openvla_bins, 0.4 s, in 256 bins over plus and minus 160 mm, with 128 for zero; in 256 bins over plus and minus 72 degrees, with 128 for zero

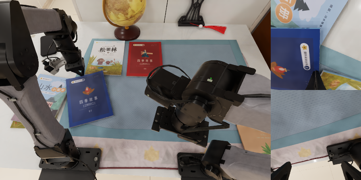R 119 124 435, 3 51 86, 94 27 -19, 92. L -241 -74 648, 5 58 82, -28 -77 57, 0. Camera 545, -2 -51 -86

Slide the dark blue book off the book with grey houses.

128 128 128 128 128 128 255 128 129 129 128 128 128 0
